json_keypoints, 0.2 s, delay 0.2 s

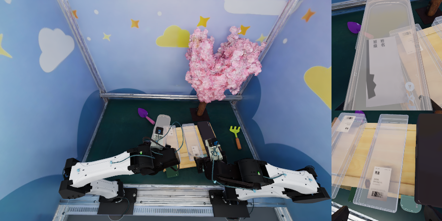R 126 -135 276, 70 28 -65, 31 -95 -8, 92. L 175 88 285, 78 -6 -63, -13 -99 -7, 75. Camera -123 57 899, 64 -1 -77, 1 -100 2
{"right": {"points": [41.6, -168.9, 354.0, 108.6, -81.8, 280.2, 143.0, -187.9, 271.0]}, "left": {"points": [82.3, 94.8, 360.4, 169.0, 40.5, 281.6, 181.8, 134.7, 288.4]}}

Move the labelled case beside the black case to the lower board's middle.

{"right": {"points": [31.9, -163.2, 349.6, 102.0, -77.8, 276.6, 136.2, -184.3, 270.6]}, "left": {"points": [94.5, 104.7, 361.8, 182.2, 54.6, 285.7, 191.4, 134.5, 286.1]}}
